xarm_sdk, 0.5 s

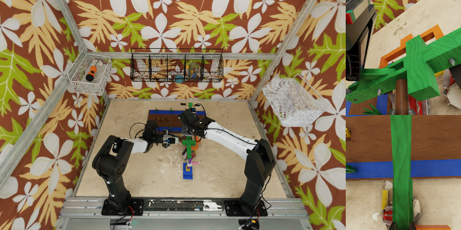R 377 -36 149, 57 3 -82, -3 -100 -6, 9. L 331 27 115, 15 -95 -27, -81 4 -58, 13. Camera -109 64 874, 63 0 -78, 0 -100 1
right.set_servo_cartesian([377.3, -35.7, 149.0, -175.6, -34.8, -4.3])
right.set_gripper_position(85)
left.set_servo_cartesian([331.2, 26.6, 114.7, -114.6, -50.0, -151.6])
left.set_gripper_position(116)

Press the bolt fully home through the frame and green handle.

right.set_servo_cartesian([370.8, -50.8, 134.3, -181.0, -32.5, -1.8])
right.set_gripper_position(0)
left.set_servo_cartesian([336.0, 38.8, 110.9, -116.7, -49.8, -148.1])
left.set_gripper_position(0)
